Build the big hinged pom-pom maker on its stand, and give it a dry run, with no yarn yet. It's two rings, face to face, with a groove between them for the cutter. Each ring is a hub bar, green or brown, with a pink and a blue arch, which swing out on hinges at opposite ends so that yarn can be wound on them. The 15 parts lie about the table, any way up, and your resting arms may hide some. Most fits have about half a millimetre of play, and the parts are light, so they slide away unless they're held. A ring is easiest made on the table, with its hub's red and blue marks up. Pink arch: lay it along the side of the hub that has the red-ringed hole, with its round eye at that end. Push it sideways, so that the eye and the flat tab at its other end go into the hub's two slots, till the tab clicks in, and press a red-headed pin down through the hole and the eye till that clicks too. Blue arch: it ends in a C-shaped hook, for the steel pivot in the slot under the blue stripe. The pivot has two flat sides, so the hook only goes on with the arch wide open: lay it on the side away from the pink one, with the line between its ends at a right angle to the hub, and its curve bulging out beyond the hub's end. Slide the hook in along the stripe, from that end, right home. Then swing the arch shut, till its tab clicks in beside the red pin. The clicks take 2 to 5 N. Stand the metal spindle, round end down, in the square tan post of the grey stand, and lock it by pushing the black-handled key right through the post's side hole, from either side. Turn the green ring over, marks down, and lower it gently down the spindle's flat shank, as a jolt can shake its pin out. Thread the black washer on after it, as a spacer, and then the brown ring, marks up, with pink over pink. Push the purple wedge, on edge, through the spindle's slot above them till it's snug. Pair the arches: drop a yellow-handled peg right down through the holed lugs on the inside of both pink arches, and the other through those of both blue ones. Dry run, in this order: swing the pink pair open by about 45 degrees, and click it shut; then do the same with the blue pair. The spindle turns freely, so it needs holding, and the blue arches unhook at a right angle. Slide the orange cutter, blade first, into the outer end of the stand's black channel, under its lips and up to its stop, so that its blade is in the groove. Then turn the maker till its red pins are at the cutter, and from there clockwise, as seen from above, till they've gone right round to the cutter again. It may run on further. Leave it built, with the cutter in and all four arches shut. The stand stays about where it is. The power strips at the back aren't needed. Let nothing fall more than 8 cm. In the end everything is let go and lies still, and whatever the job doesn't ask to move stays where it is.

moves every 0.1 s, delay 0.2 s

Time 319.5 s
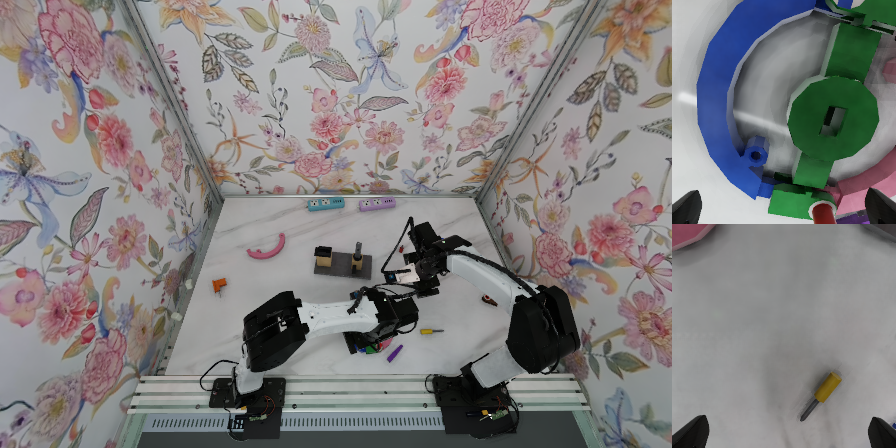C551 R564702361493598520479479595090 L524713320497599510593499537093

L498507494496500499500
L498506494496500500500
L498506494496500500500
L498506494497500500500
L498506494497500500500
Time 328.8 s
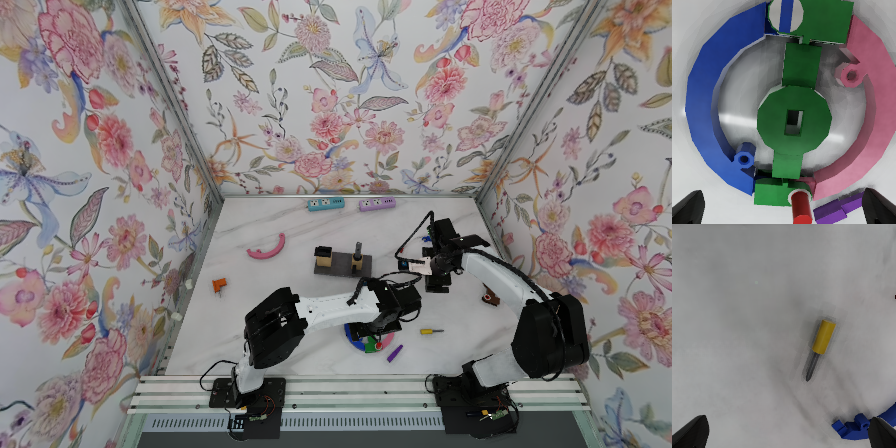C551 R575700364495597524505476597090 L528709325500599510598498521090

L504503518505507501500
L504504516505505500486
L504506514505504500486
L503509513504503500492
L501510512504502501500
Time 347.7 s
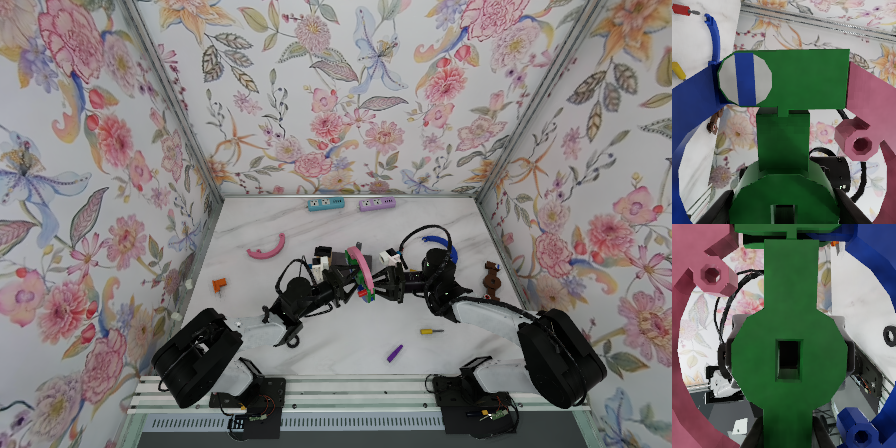C551 R522672341400507498508599486024 L518675351587500549490402517054

R501500500500500500477
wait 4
L500500500501500500515
L500500500501500500515
L500500500501500500514
L500504500
L500507499
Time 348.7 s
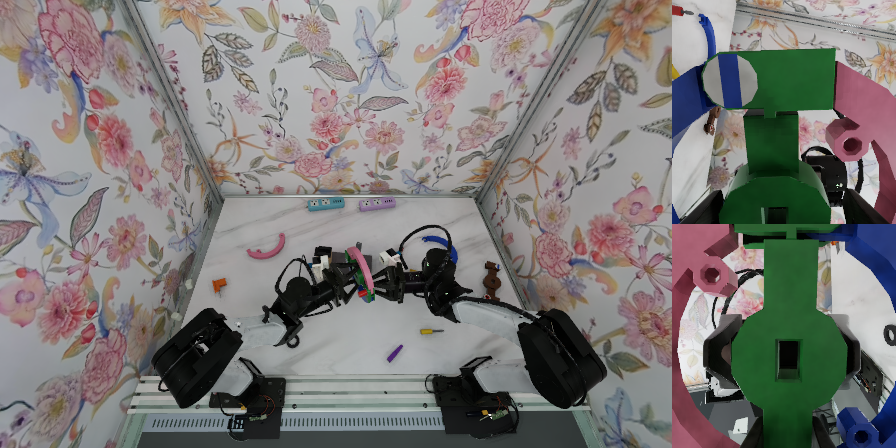C551 R522672341400507498508599485024 L518674351587499549490402516067

L500506499
L500507499
L499507500
L499507500
L499507500
L499507500
L499507500
L499506500
L499507500
L499506500
L499506500
L499506500
L499506500
L499507500
L492506496
L485507492
R505499501502500499490 L480507487
R511498503503499498490 L477506486
R519493507508496494490 L483506491
R526488511512492490490 L490507495497500501500
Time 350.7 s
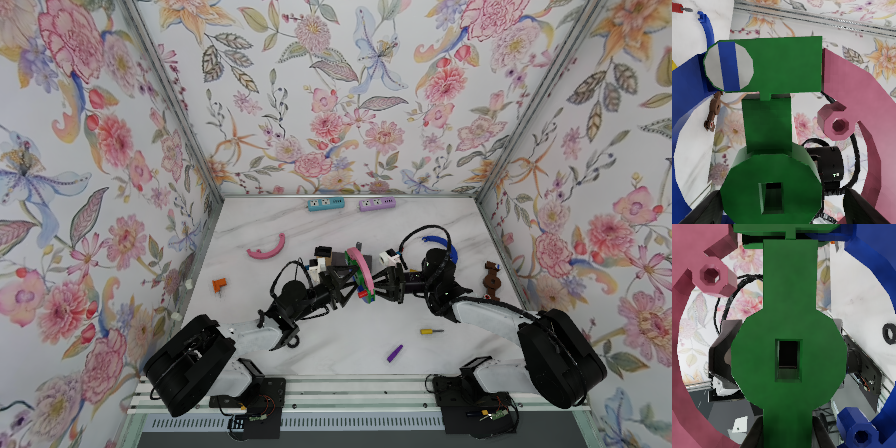C551 R522672341400508497508599486024 L515673348587497549489402514068

R527483511517488488490 L496514498495500503500
R527488506517485486490 L497517499494500504500
R525501500513483483490 L497516499495500503500
R526510499510482481490 L497515498495500503500
R526509500511482481490 L497514499495500503500
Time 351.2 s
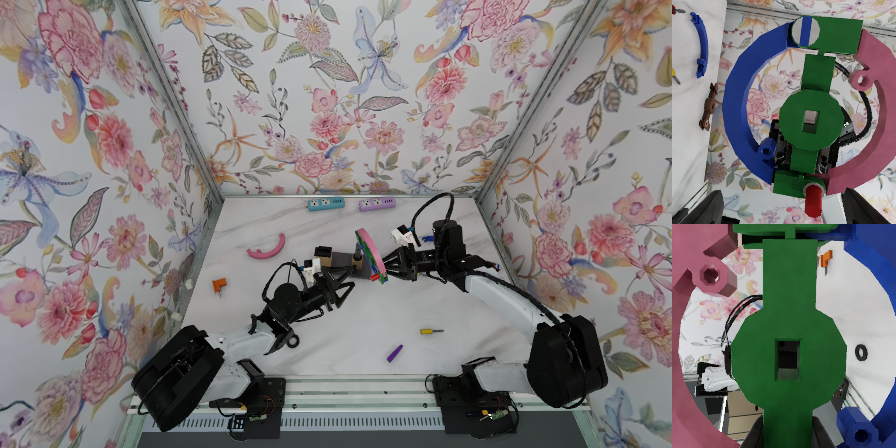C551 R530664351402521497521597509024 L513671347587495549488402512068

R526504501514482481490 L497514499495500503500
R523503500515482481490 L497514499495500503500
R520505497512483481490 L497513499496500502500
R516507500511484481490 L497513499496500502500
R515507505511485482490 L497511499496500502500
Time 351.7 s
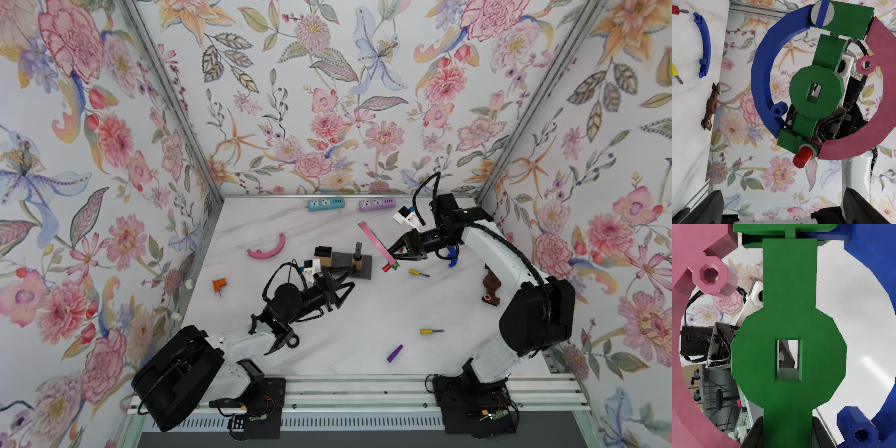C551 R538663359411545489539585535024 L513672347587496549488402513068

R512508508511486482490 L498509499497500502500
R510509509511487482490 L498509499497500502500
R506511510511487482490 L498509499497500502500
R503512510511487482490 L498508499497500501500
R499514510512487482490 L498508499497500501500
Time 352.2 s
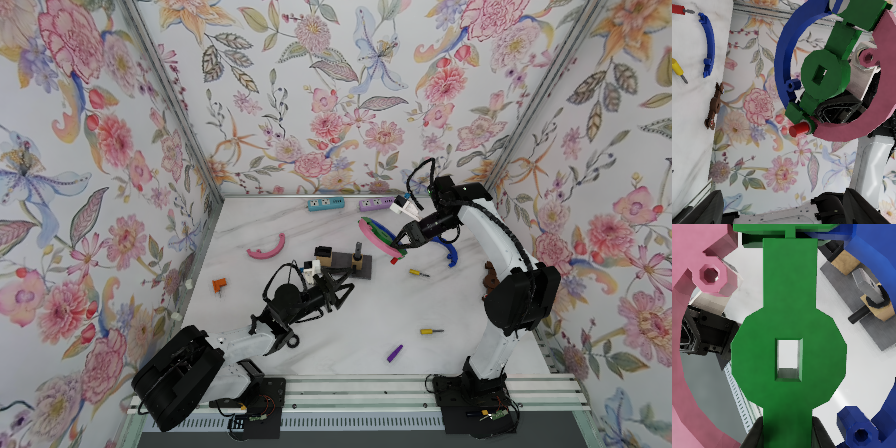C551 R542662366426566490548563561024 L513673347587497549489402514068

R498515511512488482490 L497508499497500501500
R496516511512488482490 L497508499497500501500
R494517513513489482490 L498508499497500501500
R491519513513489482490 L498507500
R489520515514490482490 L498507500
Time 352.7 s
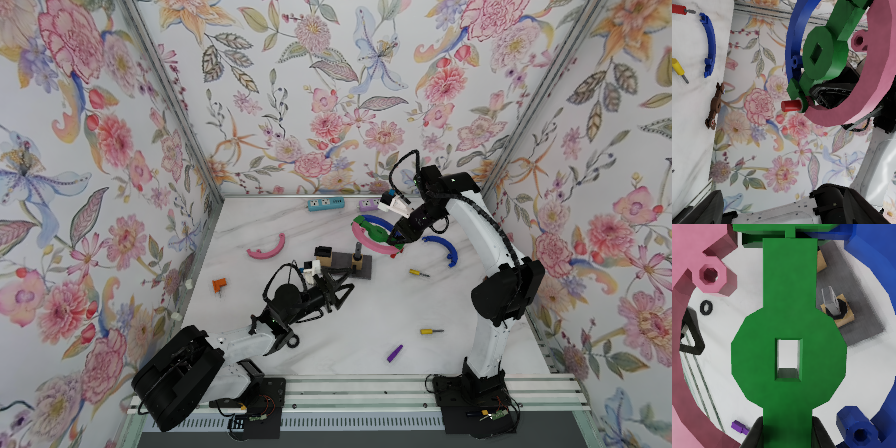C551 R540665372443582496547537581024 L513673347587497549489402514068

R486520517515490482490 L498507500
R486521517515491483490 L498507500
R490517514511494487490 L498507500
R493516513507496491490 L498507500
R495517513504498494490 L498506499
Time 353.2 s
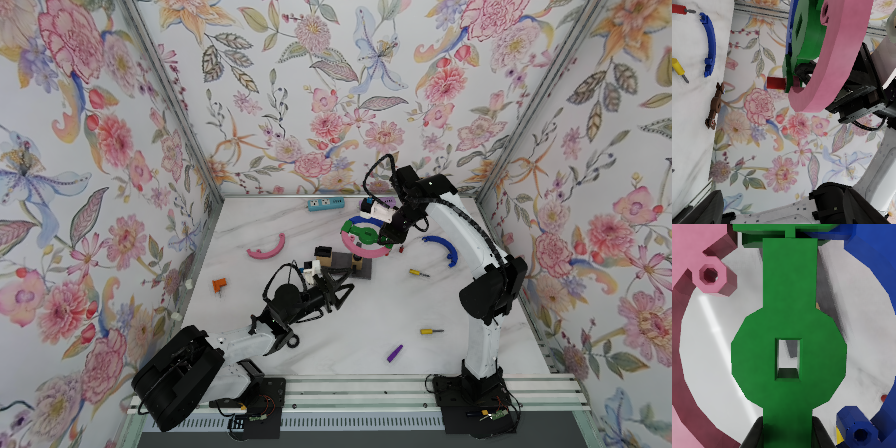C551 R534670376461592506538510592024 L512673347587498549489402514068

R494517511502499495490 L499504499
R493516509502499496490 L500502500
R492515506501499496490
R493515505
R494517505498501498490
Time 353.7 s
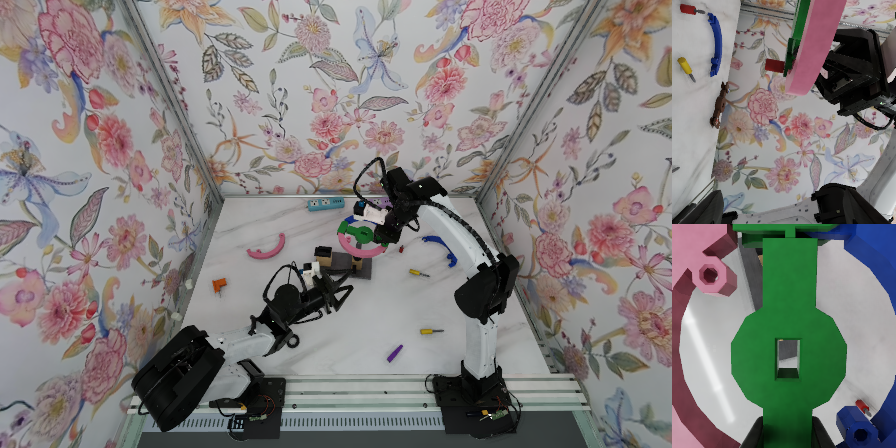C551 R533673380466593512535500594024 L512675347587499549490402516068

R495518506497501498490
R496516504497501499490
R496514502496501499490
R497510500497501499490
R497510499497501499490
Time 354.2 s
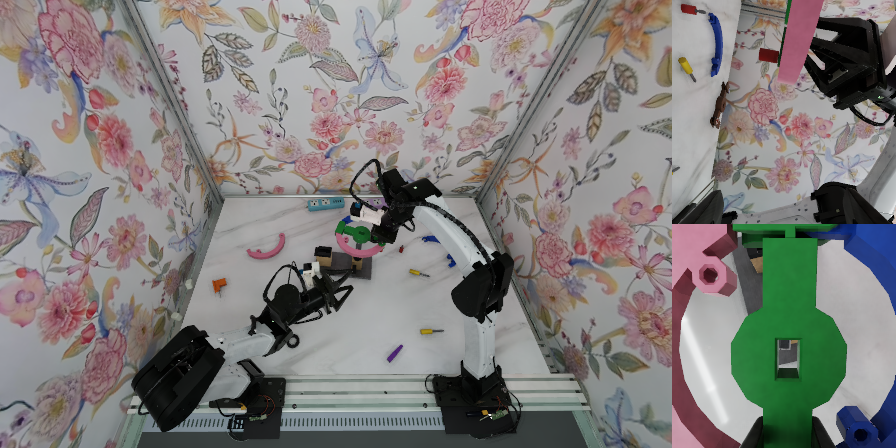C551 R531675382468594514534498594024 L512675347587500549490402517068

R497509499497501499490
R498509499497501499490
R498509499497501499490
R498509499497501499490
R497509499497501499490
R497509499497501499490
R497509499497501499490
R497509499497501499490
R497509498497501499490
R498508499497501500490
R499505499
R500504499
R500504499
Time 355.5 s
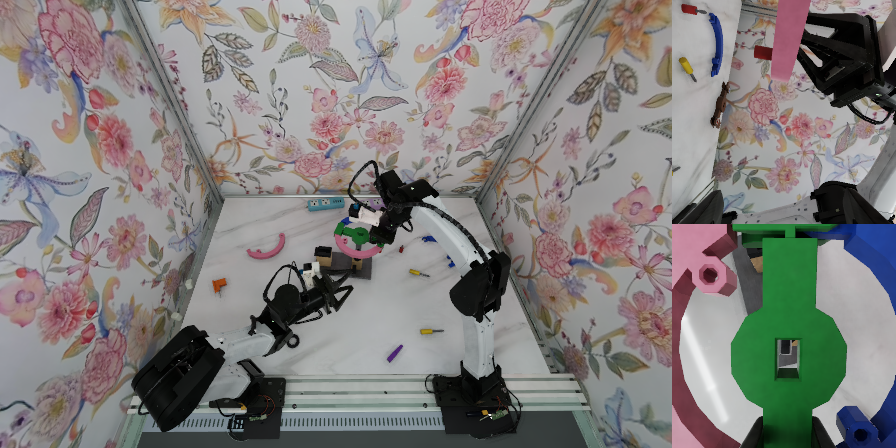C551 R530677383468594513534498594024 L512675347587500549490402517068

R500504499
R500504498
R500504498
R500504498
R501504498
R500504498
R501504499
R501504498
R500507498
R500510498
R500513498
R500513498
R499510498
R499506498
R499504498
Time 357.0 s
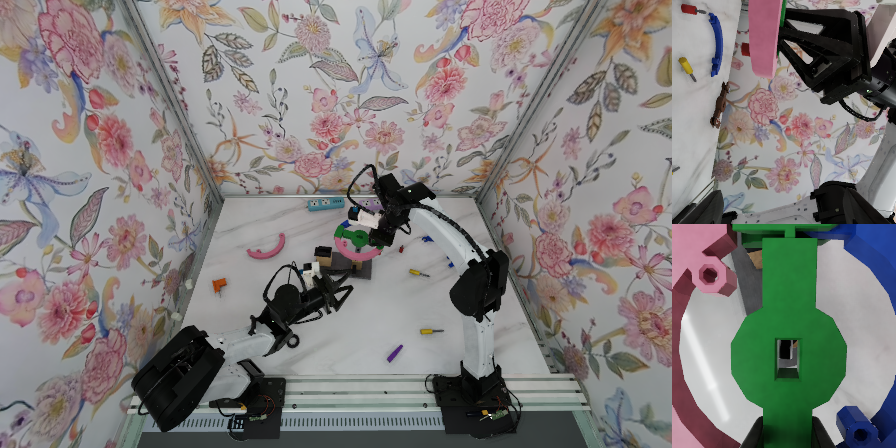C551 R530681383469594512534499594024 L512675347587500549490402517068

R499503498
R499501497
R500498496
R501498496
R501497496
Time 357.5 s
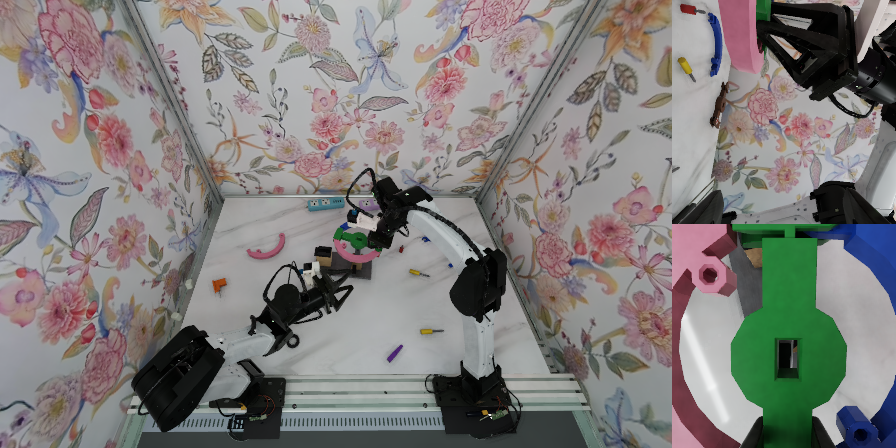C551 R530684383469594512534499594024 L512675347587499549490402517068

R501497496
R501497496
R501497496
R501497496
R501498496
R501497496
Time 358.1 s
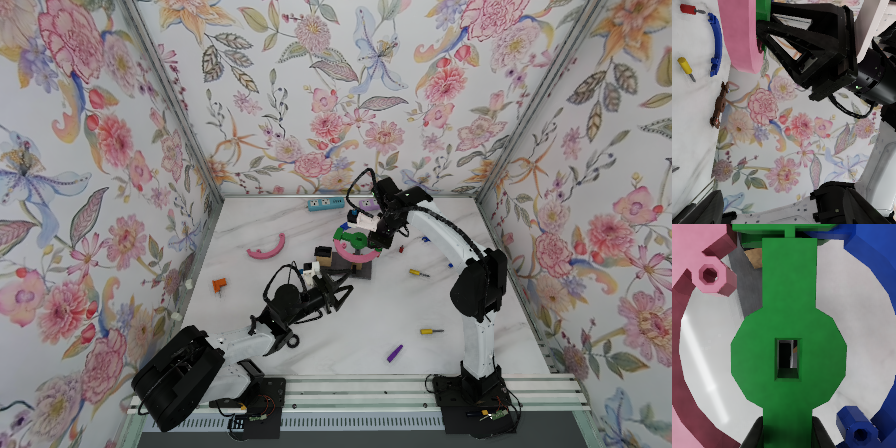C551 R530684383469594512534499594024 L512675347587499549490402517068

R500497497
R500494499
R500494499
R500494499
R500494499
R500494499
R500494499
R500494499
R500494499
R500495499
R499497499
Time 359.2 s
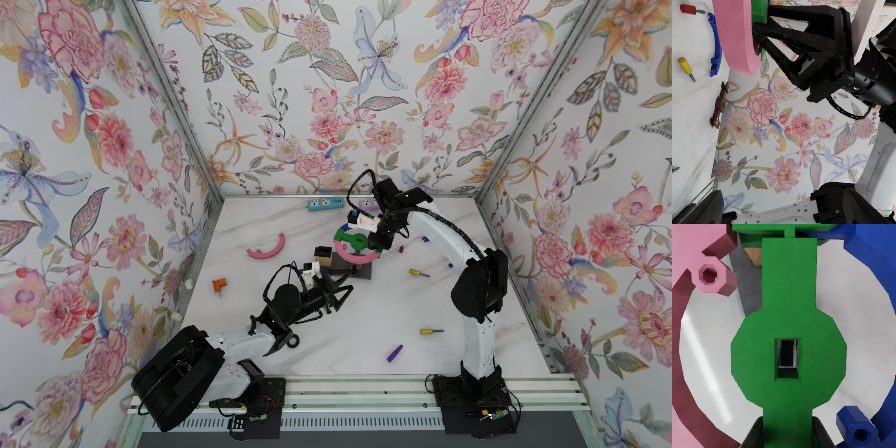C551 R530684383469594512535500594024 L512675347587499549490402517068

R499498500
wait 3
R499500500
hold
R499501501
R499502501
R499503501
R499503501
R499505501
R499506501
R499507501
R499509500
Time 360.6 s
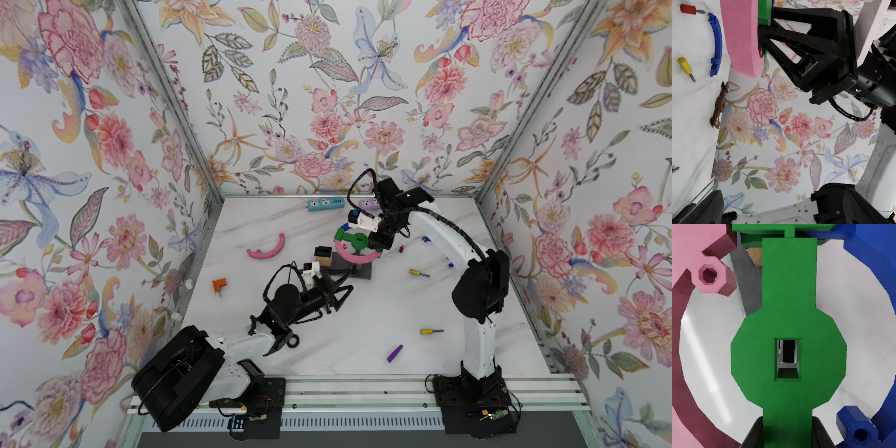C551 R530684382469594512535499594024 L512675347587499549490402517068

R499509500
R499509500
R499507501
R499505501
R499504500
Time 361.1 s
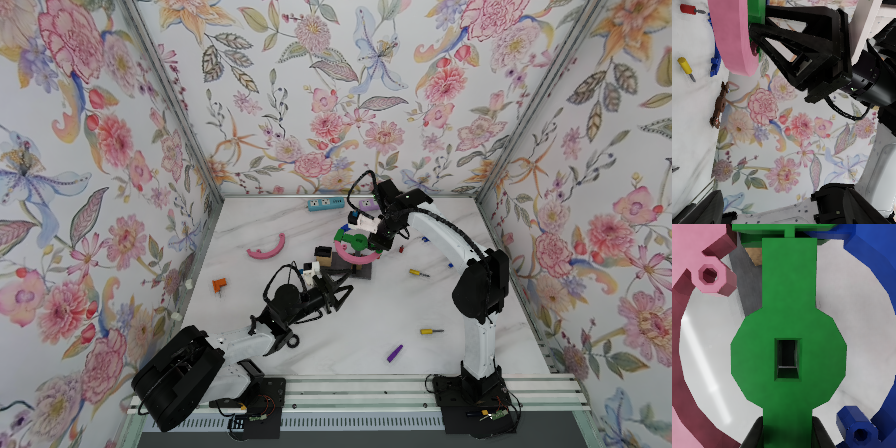C551 R530685382469594512535500594024 L512675347587499549490402517068

R499504500
R499504500
R499504500
R499504500
R499504500
R499504500
R499503500
hold
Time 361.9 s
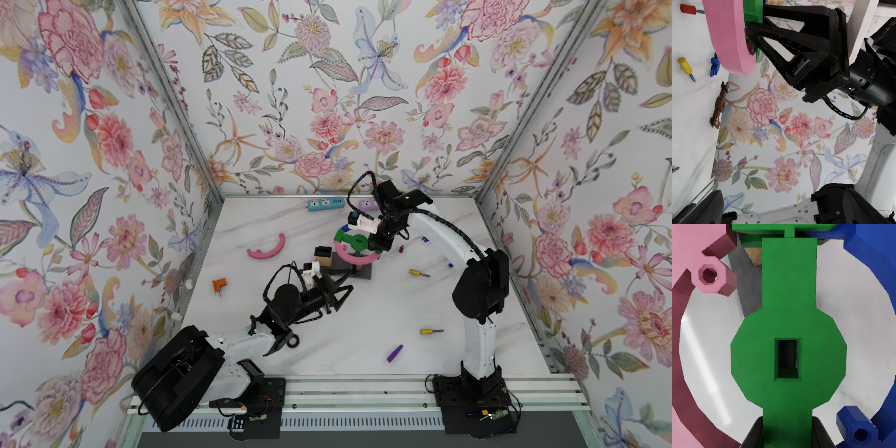C551 R530686382469594512535500594024 L512675347587499549490402517068

hold
hold
R500502500
R500505500
R500508500
R500510500
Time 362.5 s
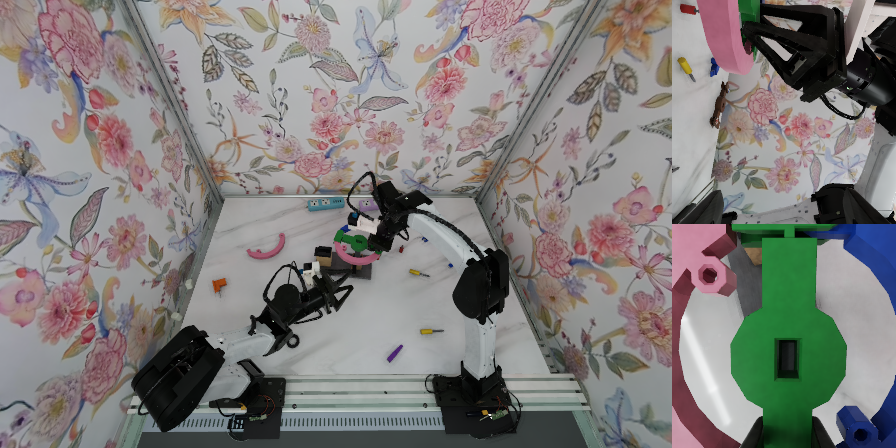C551 R530687382468594512535500594024 L512675347587499549490402517068

R499511501
R499511501
R499510502
R499510501
R499510502
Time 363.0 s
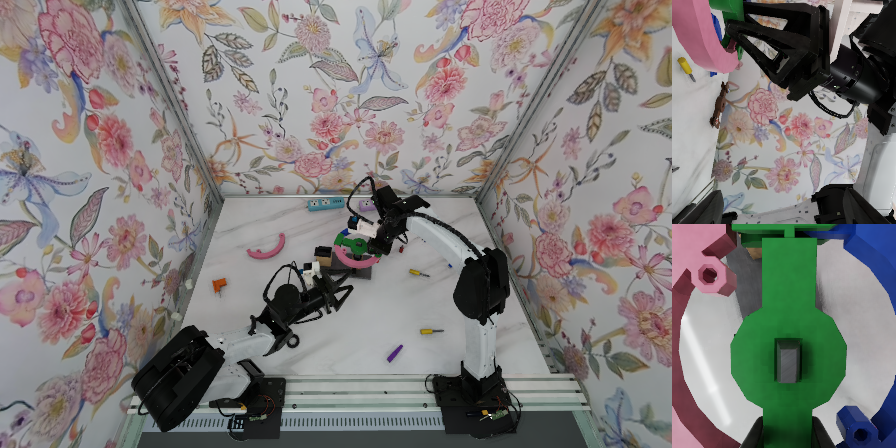C551 R530691382469594512535500594024 L512675347587499549490402517068

R499510501
R499510502
R499510502
R499510502
R500511501
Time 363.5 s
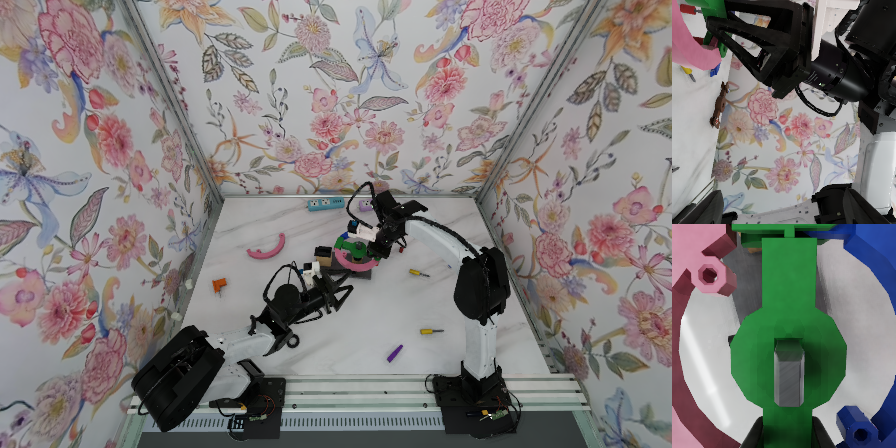C551 R530696382469594512535500594024 L512675347587499549490402517068

R500511501
R500511501
R499507502
R500506502
R500506501
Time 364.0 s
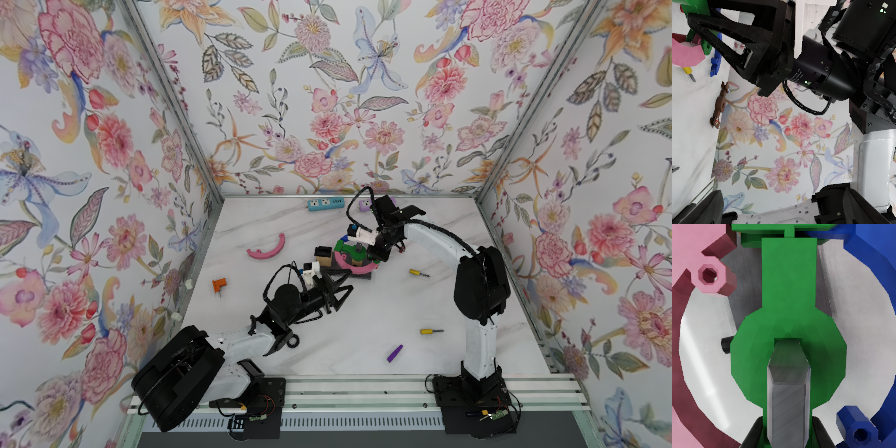C551 R530700382468594512535500594024 L512675347587499549490402517068

R500507501
R500506501
R500505501
R500506501
R500507501
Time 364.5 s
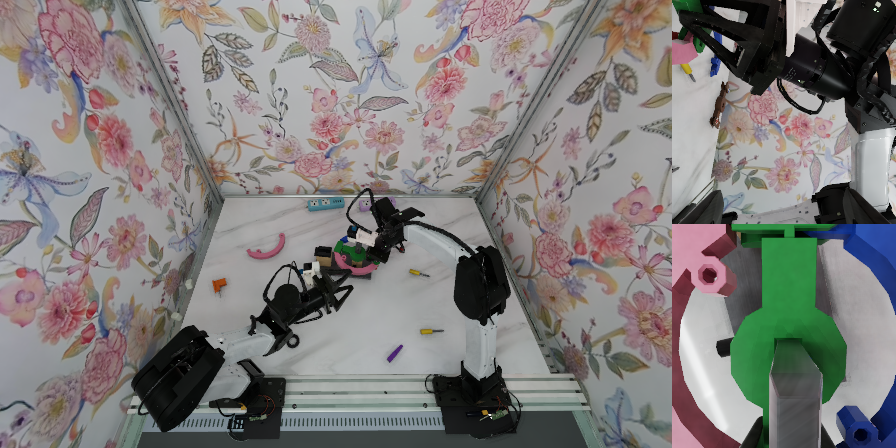C551 R530702382468594512535500594024 L512675347587499549490402517068

R500507501
R500506501
R500505501
R500504501
R500504501
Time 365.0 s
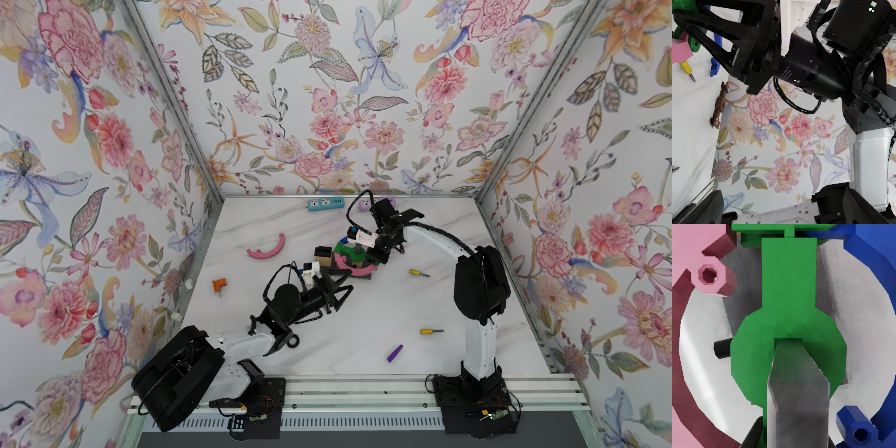C551 R530703382468594512535499594024 L512675347587499549490402517068

R500504501
R500504501
R500504501
R500503501
R500503501
R500503501
R500503501
R500503501
R500503501
R500503501
R500503501
R500503500
R500503501
R500503500
R500503500
R500503500
R500503501
R500503500
R500503500
R500503500
R500503501
R500503500
R500503500
R500503500
R501503500
R501503500499500499490
R502504500
R502504500
R502504500
R501503499
R501503499
R501503499
R501503499
R501503499
R501503499
R501503499
R501502499
R501502499
R501502499
R501502499
R501502500
R501502500
R501502499
R501502499
R501502499
R500501500
R500499501500500500490
R500499501500500500514
R500499501500500500512
R499499501500500500511
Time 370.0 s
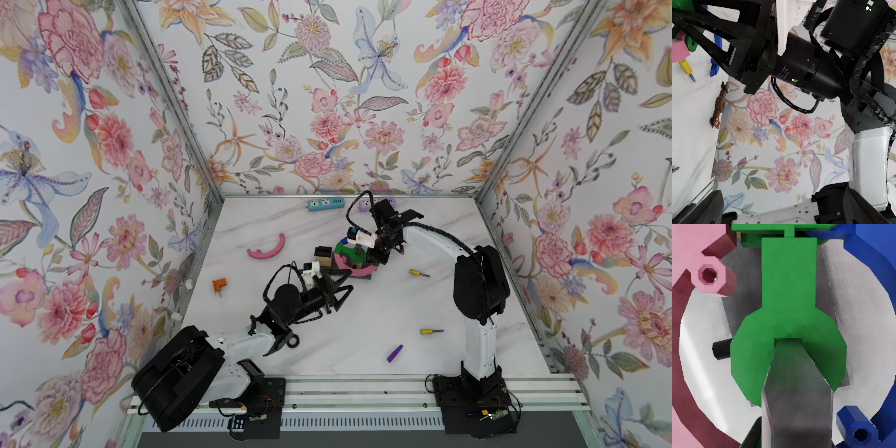C551 R530704382468594512535500594024 L512675347587499549490402517068

R500497500
R500496499
R501496499
R501496499
R501496499
R501496499
R501496499
R501496499
R500496499
R501496499
R501496499
R501496499
R500496499
R500496499
R501496499
R501496499
R502487498
R505470497
R507462496
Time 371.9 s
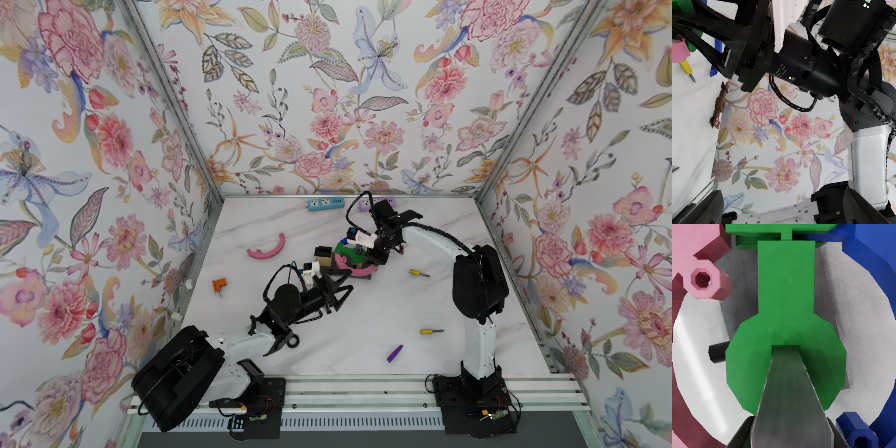C551 R530705383468594512535500594035 L512675347587499549490402517068

R506467496
R507478495
R506485494
R504485496
R503484498
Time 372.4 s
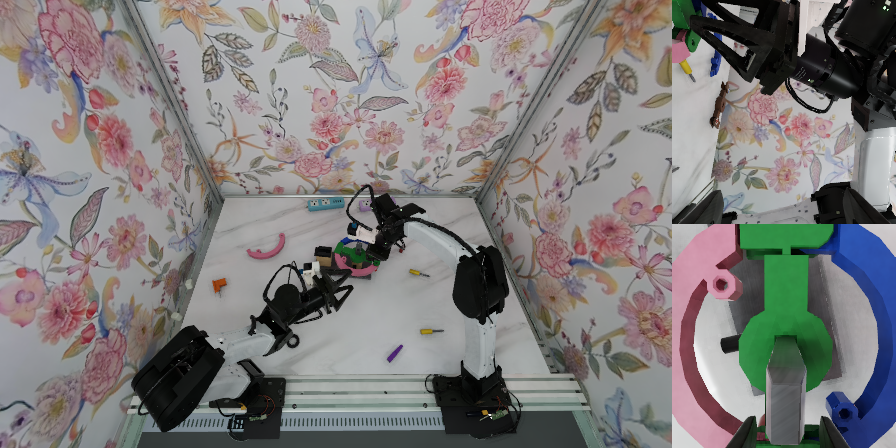C551 R530699382469594511535501594035 L512675347587499549490402517068

R503484499503500502500
R503483499503500502500
R503484499503500502500
R503484499503500502500
R503484499503500502500
R503483499503500502500
R503484499503500502500
R502485499
R502489498
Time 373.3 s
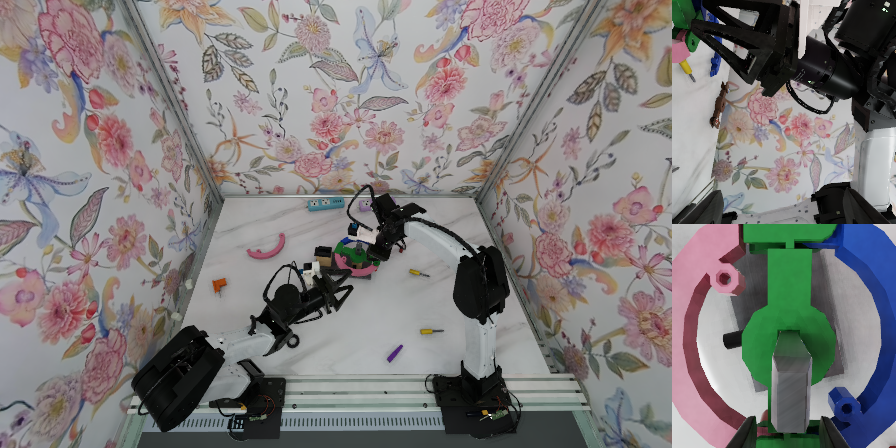C551 R531698382469594511534501594035 L512675347587499549490402517068

R501491498
R501491498
R501491498
R501491498
R501491498
R501491498
R501491498
R501491498
R502494498
R501498498
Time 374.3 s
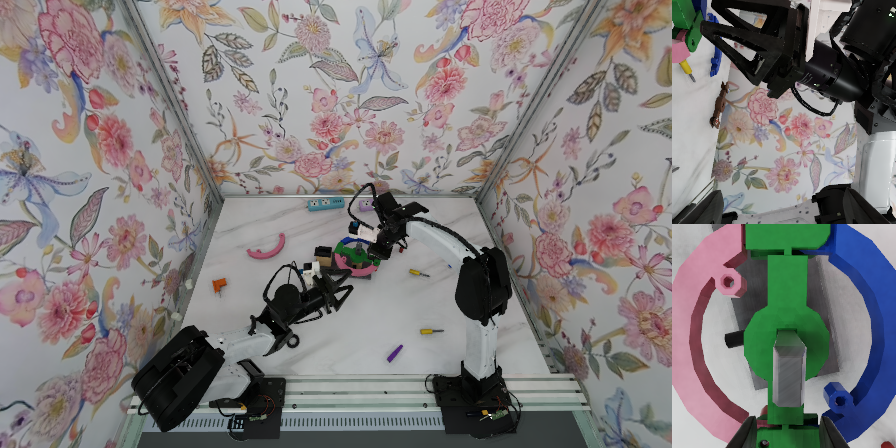C551 R531696382468594512534500594035 L512675347587499549490402517068

R502501499
R502502499
R502502499
R501502499
R501502499
R501502499
R501502499
R501502499
R501502499
R507501498499504499540 L497503498501500504494
R513500498499507500540 L494505496501499507494
R527498496499513500521 L489510492501498513500
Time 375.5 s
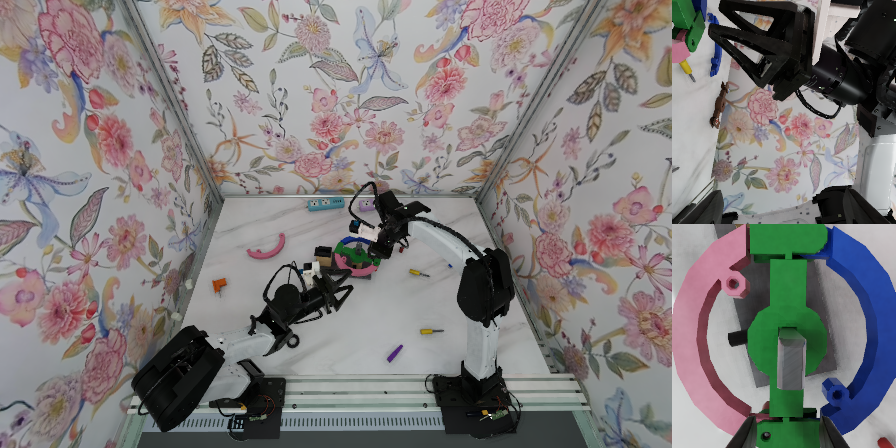C551 R531695382467594513534499594035 L512675347587499549490402517068

R538495497500517500500 L486517490501497518500
R536493499501517500500 L487523492500496519500
R537494501502517500500 L487530493498496521500
R538498501502516499500 L488534493497495522500
R543501499501516499500 L486531492498495523500
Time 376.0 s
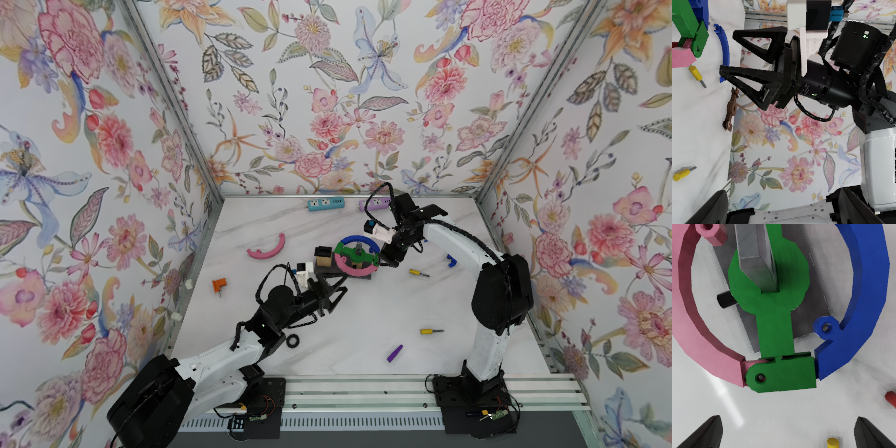C551 R542694379469594514546502589075 L508672343586504551499401510063

R546500500502516499500 L486527491499495522500
R546500500502515499500 L485526491500496523500
R545500500502514498500 L485525491500495523500
R530501502502510498500 L488521494499496518500
R530502501502509498500 L488521494499496518500
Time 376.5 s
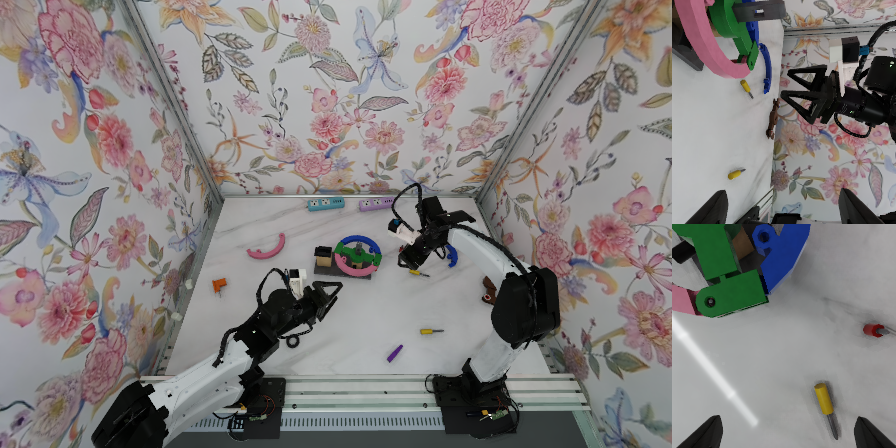C551 R560693376472594520563503578075 L503680340579524556522403510063

R534504500502510498500 L486521494500496519500
R543504497501511498500 L485519491501496520500
R533502500501508498500 L488514494501497515500
R531502500502507498500 L486515494501496516500
R533504498501507498500 L485517494500495518500
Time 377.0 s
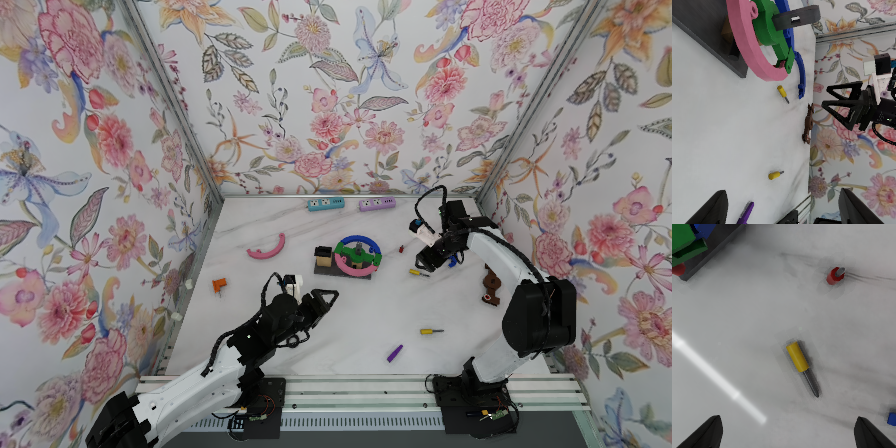C551 R575693375475594524574502568075 L499685337572538558540409510063

R540506495500508498500 L483517491501496520500
R532504498501506499500 L486512495501496516500
R530505497501505499500 L483514495501495517500
R531506496501506499500 L483516494501495518500
R538506496501507499500 L481516491502495520500
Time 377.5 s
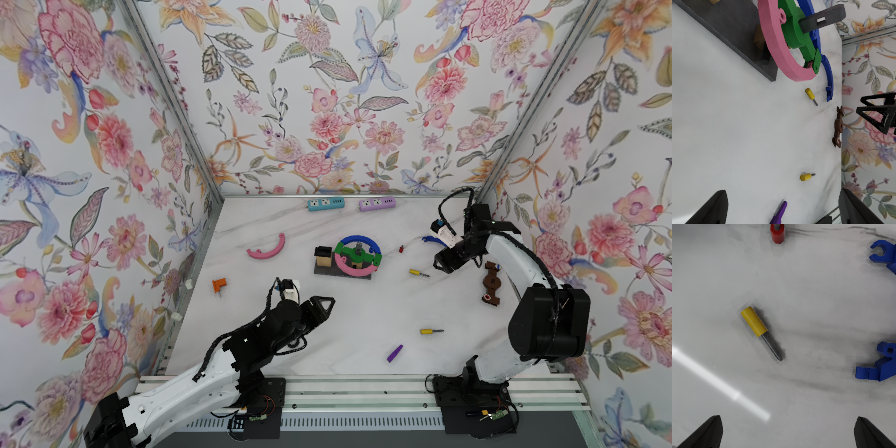C551 R588694374479594527581501559075 L495688334564547561553416510063

R529504499501506499500 L484513495502495516500
R528505499501505499500 L481512496502495517500
R530507498501506500500 L480513496502494518500
R539509496501508500500 L479513492503494520500
R530507498500506500500 L482511494502495516500
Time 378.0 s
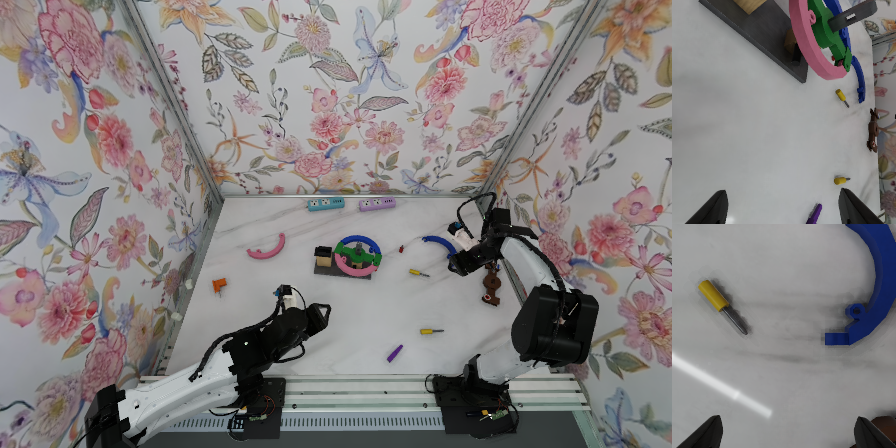C551 R602695372482594529586501550075 L491693331552557563567427511063

R528509499500506500500 L480513496502494517500
R530511499500506500500 L477514496502492518500
R538515498500509500500 L476515494502492520500
R530515499499507500500 L480511495502493516500
R528520499498507500500 L478510497503492516500
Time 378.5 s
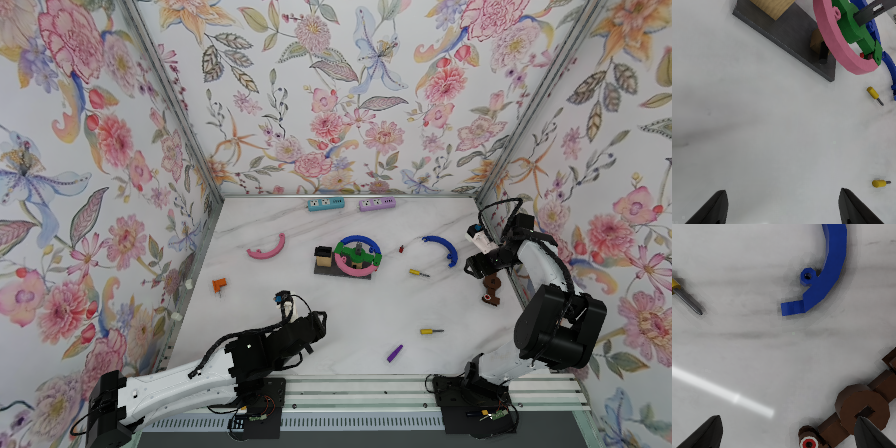C551 R616696369486594532592500539075 L487696327540564566579440510063

R530523499498509501500 L476511496503492518500
R536527497498512501500 L475512494504493520500
R539534497498514501500 L471514492504492523500
R534537499499514501500 L469514492505491525500
R525533502499512500500 L471510495506492521500
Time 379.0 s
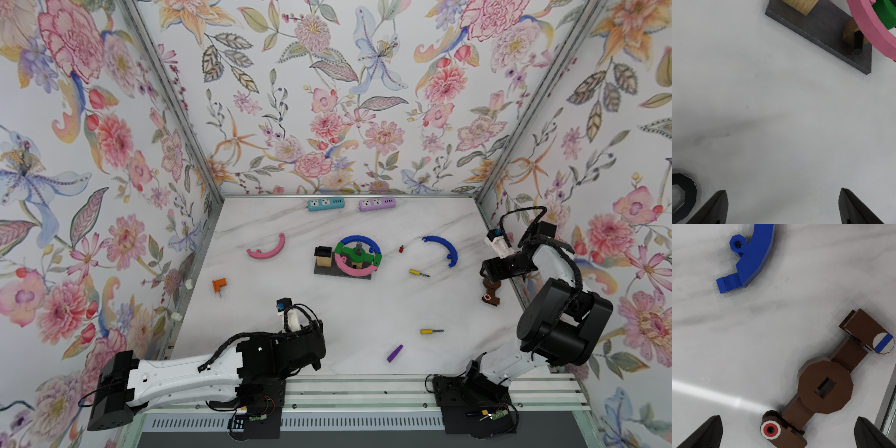C551 R630701367491594533597500526075 L483701323526569567589456512063

R517529504499509500500 L468510495507491523500
R511525506499506499500 L466509494507492523500
R509521505499505499500 L471505495507493520500
R507518502498504500500 L473505498507494518500
R506514501498504500500 L475503501507494515500
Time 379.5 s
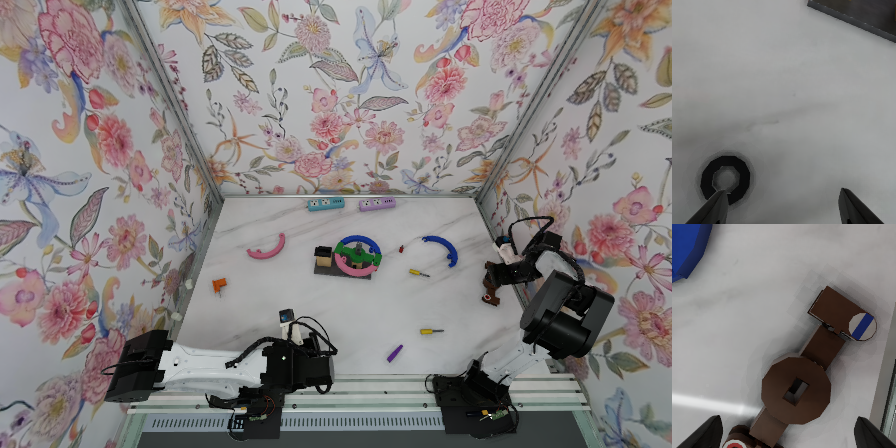C551 R636709367494594535599501516075 L478707319504572569597479516063

R505512500498503500500 L477503502507495514500
R504512499497503500500 L479503502507497514500
R503512498497503500500 L481500502506498512500
R503513498497503500500 L482500504506499511500
R503513498497503500500 L482501505506499510500
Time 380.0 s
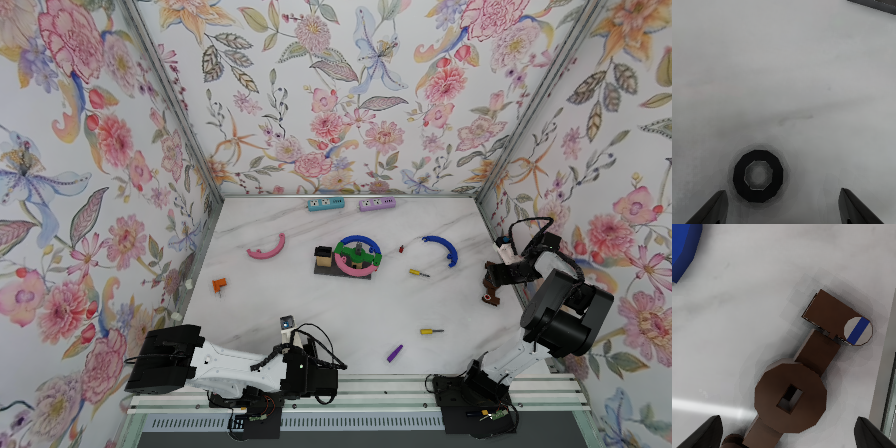C551 R637710368494593536599500515075 L474711317492570571597490520063

R503512498497503500500 L482503506506500510500
R503511499497503500500 L482505506505500510500
R503511498497503500500 L482503506505500510500
R503511498497503500500 L483500505505500509500
R503511498497502500500 L483499505505500509500
